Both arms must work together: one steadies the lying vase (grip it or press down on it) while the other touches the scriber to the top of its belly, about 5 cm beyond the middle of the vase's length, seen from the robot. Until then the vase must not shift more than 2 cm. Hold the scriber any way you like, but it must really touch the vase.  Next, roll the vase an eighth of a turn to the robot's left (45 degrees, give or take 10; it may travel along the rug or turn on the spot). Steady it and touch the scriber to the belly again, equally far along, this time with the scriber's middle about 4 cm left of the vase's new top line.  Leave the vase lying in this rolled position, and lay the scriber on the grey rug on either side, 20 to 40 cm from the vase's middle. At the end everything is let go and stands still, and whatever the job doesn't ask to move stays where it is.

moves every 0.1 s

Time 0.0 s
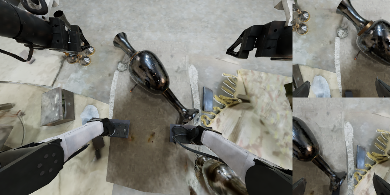C574 R568560302502587549600501492092 L435561315503587549600502492092

R493506500499496499500 L502504504500499499500
R485512499499492497500 L503508508500497498500
R475520499498486495491 L505514513500496497500
R469521497499482493491 L507517516499494497500
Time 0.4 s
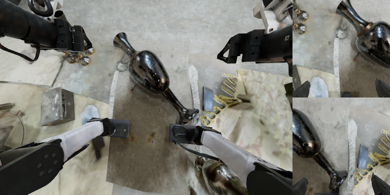C574 R562566302499589545600500502086 L436564317504587550600500493092

R476515496500485493495 L506515513499495497500
R476516496500485493495 L505516514499494497500
R473519498500484492495 L505516516499493497500
R476517497500486493500 L505515514499494497500
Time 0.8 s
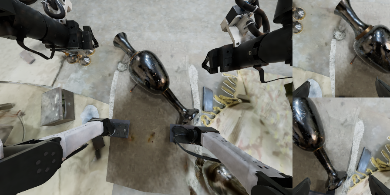C574 R552573301496590543598494521080 L438569322505587549600496498092

R477518497499485493495 L505517514499493497500
R475520497500484493495 L505517515499493497500
R477517497500485494500 L504514513499494498500
R476518497500485493495 L504516514499493498500
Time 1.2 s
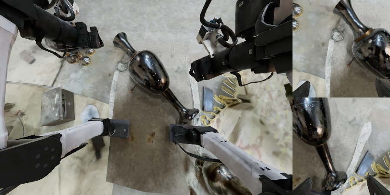C574 R544580301495592539592489537074 L440574326505587548600492504092

R473519498500484493495 L505517516500493497500
R477517498500486494500 L504515514499494498500
R477520498500485493494 L505517513498493497500
R474523499499483493494 L505517516499493497500
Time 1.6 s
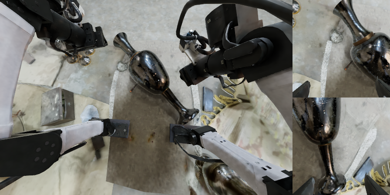C574 R536585300494592538585485550068 L441578330505588548599489508092

R477522498498485493500 L505516514499494498500
R477524499498485493495 L505518514499494498500
R474525499499484493495 L505518515499493498500
R477523499498485494500 L504516513499494498500
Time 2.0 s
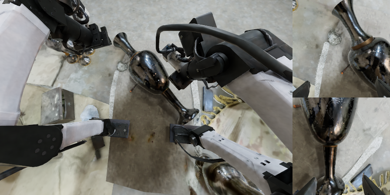C574 R526594299493594534572481567062 L444584335506588548598486514092

R476524498498485493495 L505517513499493498500
R473526498498483493495 L505518515499493497500
R476523498498485493500 L505516513499494498500
R476525497498484493495 L505519513499493498500
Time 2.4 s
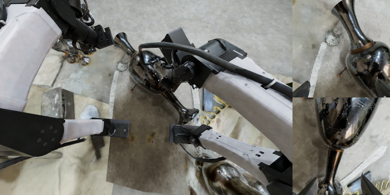C574 R518602299493595530559479578056 L445589339506588548596482520092

R473525498499483493495 L506519515499493498500
R477522497499485493500 L505516513499494498500
R476525497498484493495 L504518513498494498500
R473526498499482493495 L505519515499493497500
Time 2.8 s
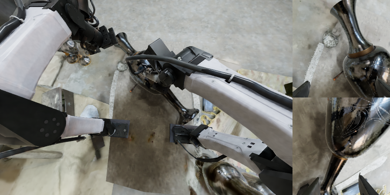C574 R509609298494596528543477587050 L447594344506588547595479525092

R477523497498484494500 L505517513499494498500
R476524497498483493495 L506519513499494498500
R473525499499482493495 L506519515499493498500
R475521499499484494500 L505517513499494498500
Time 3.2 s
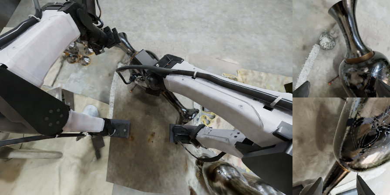C574 R501618297497597523526479594045 L449600348507588547592476531092

R473520501499483494500 L505519513499494498500
R467518505501481496500 L505518516500493498500
R469514506502483497500 L505517513499494498500
R470517505500483496500 L505520513498494498500
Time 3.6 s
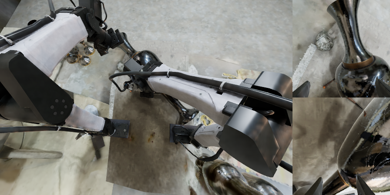C574 R494626296500598519508481598045 L451605352507588546590474536092

R468519507500481496500 L506518516500493498500
R470516507501483497500 L506514514500494498500
R471519505500482496500 L506515515500494498500
R468521507500480496500 L506515519501493498500
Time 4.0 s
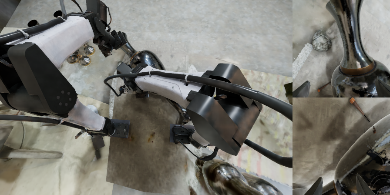C574 R486634297502599517490483598045 L453611356507589545587472541092

R472518508500483497500 L506512517501494498500
R473521507499482495500 L507512519501494498500
R470522510499480495500 L507510523503493497500
R474518509500483497500 L506506522503494498500
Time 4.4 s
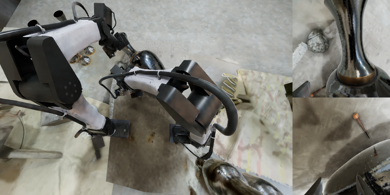C574 R478642300504599515473486595045 L455618359508589544583470547092

R477521509498481495500 L506507521502494498500
R473522514498479495500 L507507525503493498500
R475518513499482496500 L507504523504494498500
R477518512498482496500 L507507521503494498500
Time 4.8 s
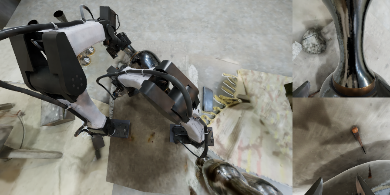C574 R472649304507599513457491590045 L456623363508590544580468551092

R478515513497482495500 L506506521503494498500
R475514517497483496500 L506506522503494498500
R483511511498487497500 L505503518503496499500
R486509510498489498500 L504500517503496499500
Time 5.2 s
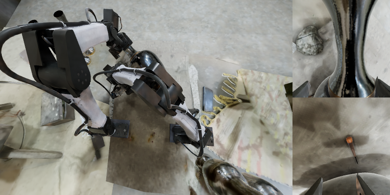C574 R466653308510599511444496583045 L458627366508590543576467555092

R488507510498490499500 L505499518504497499500
R487507512498490499500 L505499518504497500500
R491507510498491498500 L505500515503497500500
R492507509498493499500 L504499514503497500500
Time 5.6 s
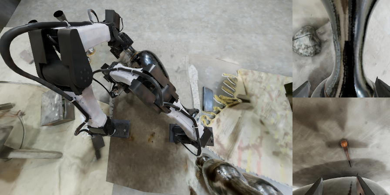C574 R463655311511599510437499578045 L458629368508590544575466557092

R493507508498494499500 L503498515504497500500
R494506508498494499500 L503498516504498500500
R494507509499494499500 L503499515503498500500
R496506508499496499500 L503498514503498500500
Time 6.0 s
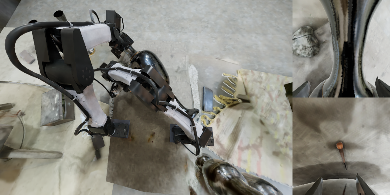C574 R460656313512599509433501574045 L459630369508590544573465558092

R498505506 L503496512503499501500
R499504504 L503495512504499501500
R500504504 L503494511504499501500
R500504503 L503495511503499501500
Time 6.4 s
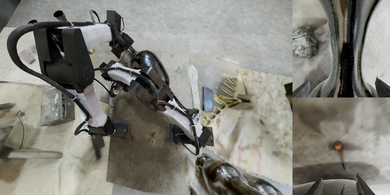C574 R460656313512599509432501573045 L459630370508589544573464559092

R501504503 L502495510503500501500
R501503502 L501496508
R500502501 L500498504
L500499503
